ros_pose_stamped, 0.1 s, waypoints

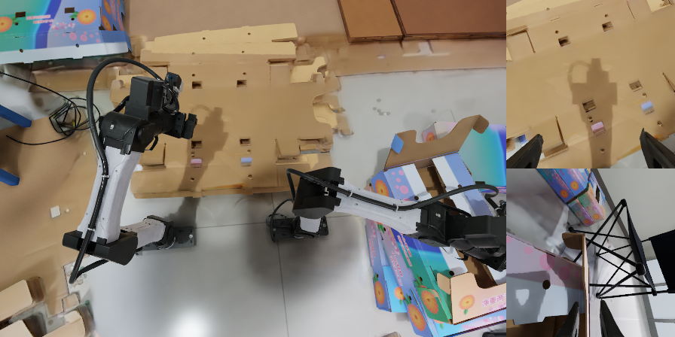R -160 -640 350, -36 -88 -30, -54 -7 84, 18. L 278 121 333, 58 -25 -78, -39 -92 1, 90. Camera -151 -29 1017, 36 -6 -93, -8 -100 3
right_pose: {position: {x: -0.1600, y: -0.6396, z: 0.3505}, orientation: {x: 0.729, y: -0.346, z: 0.034, w: 0.589}}
right_gripper: {position: 0.0181}
left_pose: {position: {x: 0.2777, y: 0.1208, z: 0.3333}, orientation: {x: 0.924, y: -0.188, z: 0.326, w: 0.071}}
left_gripper: {position: 0.0904}

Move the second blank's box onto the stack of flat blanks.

right_pose: {position: {x: -0.1591, y: -0.6302, z: 0.3596}, orientation: {x: 0.719, y: -0.409, z: 0.053, w: 0.560}}
right_gripper: {position: 0.0179}
left_pose: {position: {x: 0.2775, y: 0.1203, z: 0.3333}, orientation: {x: 0.923, y: -0.188, z: 0.328, w: 0.070}}
left_gripper: {position: 0.0918}
